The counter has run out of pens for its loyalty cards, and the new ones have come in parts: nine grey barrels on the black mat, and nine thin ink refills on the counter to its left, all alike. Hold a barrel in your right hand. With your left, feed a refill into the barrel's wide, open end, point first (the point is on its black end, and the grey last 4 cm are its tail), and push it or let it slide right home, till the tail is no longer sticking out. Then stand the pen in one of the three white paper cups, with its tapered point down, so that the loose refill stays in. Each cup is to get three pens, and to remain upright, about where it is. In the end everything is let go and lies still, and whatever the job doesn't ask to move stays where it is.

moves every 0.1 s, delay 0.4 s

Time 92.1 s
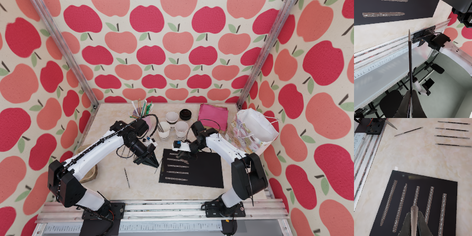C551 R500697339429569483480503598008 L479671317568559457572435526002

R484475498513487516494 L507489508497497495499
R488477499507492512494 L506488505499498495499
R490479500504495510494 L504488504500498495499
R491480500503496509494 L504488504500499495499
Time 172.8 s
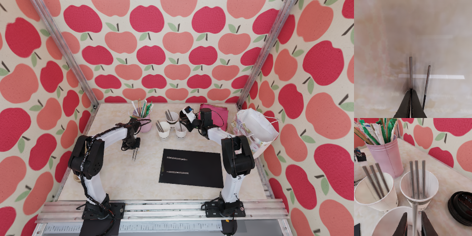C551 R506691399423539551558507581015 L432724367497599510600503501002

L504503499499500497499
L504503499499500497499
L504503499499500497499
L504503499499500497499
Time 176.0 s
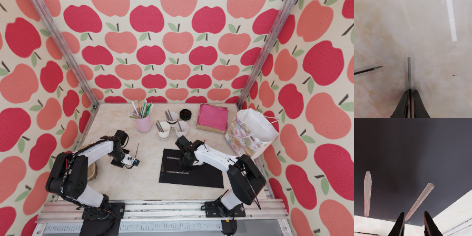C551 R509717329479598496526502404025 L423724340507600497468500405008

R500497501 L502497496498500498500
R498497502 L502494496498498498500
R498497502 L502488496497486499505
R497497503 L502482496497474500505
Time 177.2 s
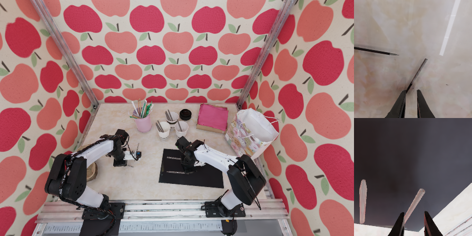C551 R511717328484599495526499403025 L424721339505600496523495403014

L501482500503425505500
L501483501504425505500
L501485502505425505500
L500485502506425505500
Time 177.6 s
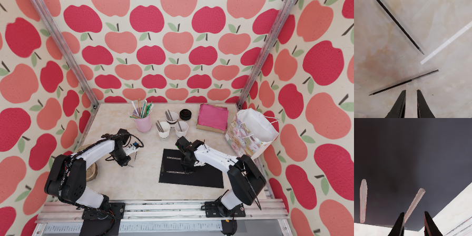C551 R511717328484599495526499403025 L424719339501600497579497439014

L499487502507425504505
L499488502508425504505
L499491502509428504500
L498494502509430503500
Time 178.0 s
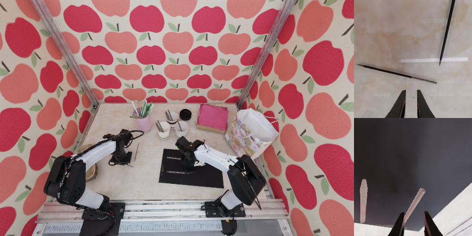C551 R511717328484599495526499403025 L425718338497600498600503505014

L497496501508443503500
L496497500507454502500
L497496500505471502500
L497495500504483501500
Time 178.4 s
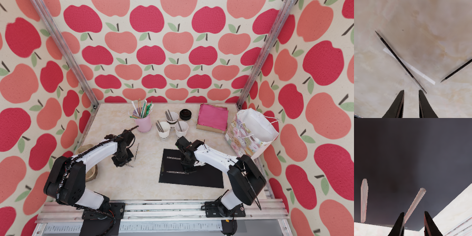C551 R511717328484599495526500403025 L426718338493600500573505568019

L497493500503491501500
L497493499502495501500
L497493499501497501500
L497493498
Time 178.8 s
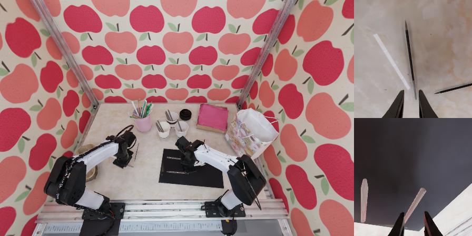C551 R511717328484599495526500403025 L426719339491600502539502592019

L497493498
L498495498
L498497497
L499498499
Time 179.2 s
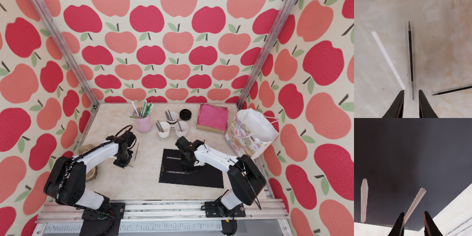C551 R511717328484599495526500403025 L426719339491600503534500594019

hold
L500498501
L501499502
L501499502
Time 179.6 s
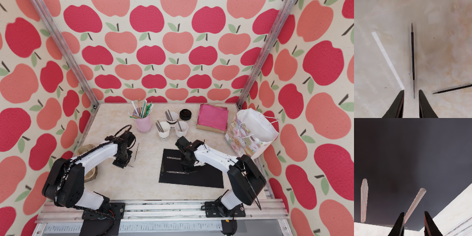C551 R511717328484599495526500403025 L425718338490599503533500594019

L501500502
hold
hold
hold
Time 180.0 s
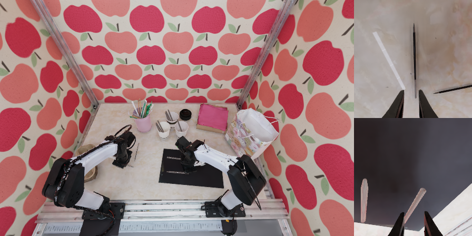C551 R511717328484599495526500403025 L425717338490599503533501594019

R501503497 L498504503500499500500
R502506495500499500500 L496508505500497500500
R503512494 L496514505500497500500
R503517493 L496520506500496500500
R501517495 L497522504500497500500
R500516498 L497522500
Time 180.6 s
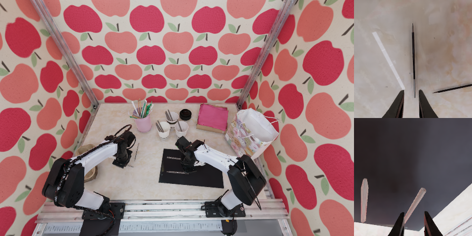C551 R511717328484599496526500403025 L425717338490599503533500594019

R499512499 L497518499
R500511499 L498514499
R501510498 L498511499
R502510497 L497510497
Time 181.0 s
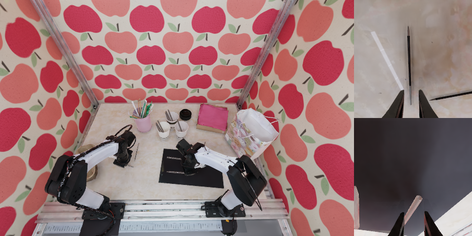C551 R512720326484599496527500404025 L425721340490599503532500595019

R503510496497499498500 L497510496
R503510495497499498500 L496510496
R503510495497499498487 L497508497
R503508496498499498487 L498504499
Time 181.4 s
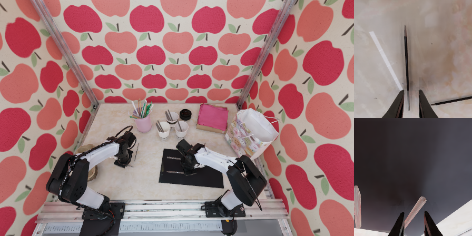C551 R511721327482598497527502404025 L425722341491599504531499595019

R501504498499499499481 L499503500
R501502499500499500488 L499503499
R500501499500500500494 L499503499500499500489
R501501499500500500494 L499504499500499500490
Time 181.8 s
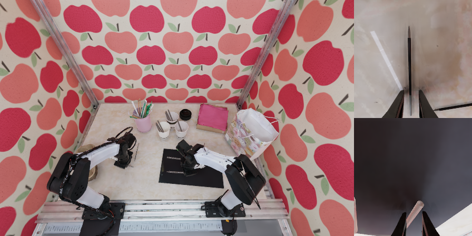C551 R512723327483599496527500404016 L424724340490599503531500595019

R501501499500500500494 L499504501501499500486
L500504504502500500491
L501504505
L501504506503500499500
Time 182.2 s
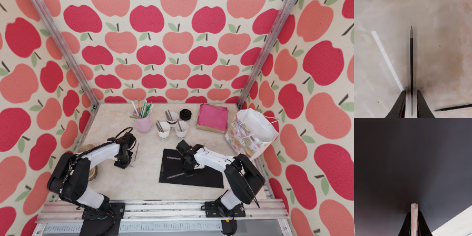C551 R512723326484599495527500404008 L424724339490599502530501595011

L501504507503500499500
L501504507503500499499
L501504507503500499499
L501504507503500499499
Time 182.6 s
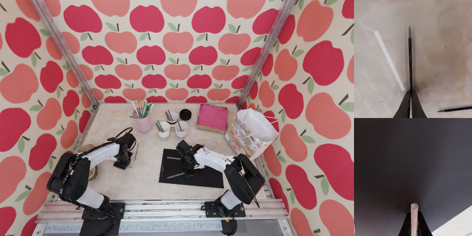C551 R512723326483599495527500404008 L424724338489599500530503595002

L501504507503500499499
L501504507503500499499
R500493500500493502494 L502499507503500499499
R500486500501487504494 L504494506503501499499
R498468501504471509494 L508483505502502495499
R496451503506459513494 L513472503501503492499
R491438508512447519494 L522457498500506486499
R489436508515440522494 L529447491498509482499
R490445505517436522494 L536445482495513477499
R489451504520434522494 L541446476492515475499
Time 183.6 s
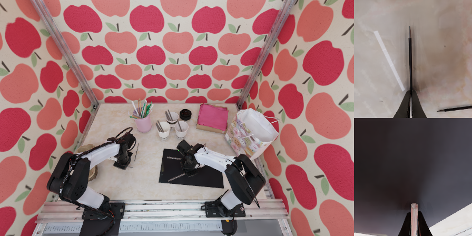C551 R512721326482598492543501410008 L424723339490599501530503595002

R486457505524434523494 L545449471491518473499
R483460507527435525494 L548449469492520473499
R480465510530436526494 L551449468493522472499
R478468512532437527494 L554448468494523471499
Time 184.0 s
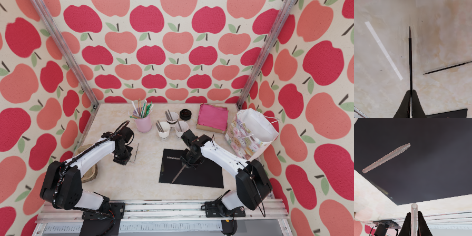C551 R510705330467594491581523446008 L431709340505600503535495594002

R477474513535439528494 L554448468494523471499
R476478514537440528494 L555448468494523470499
R475480515539441529494 L555449468494524469499
R473480517542442531494 L556450469494524468499
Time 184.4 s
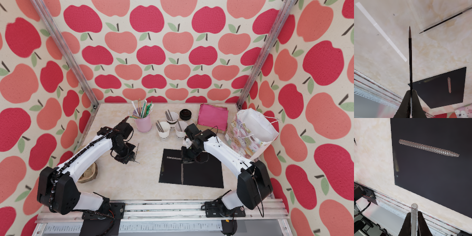C551 R506697332454588488588547509008 L443696334527596494548491587002

R472481518545444532494 L556452470493524467499
R472481517547446534494 L557452471493524465499
R473483515549448534494 L553455475493522464499
R474485513549449534494 L550458479493521463499
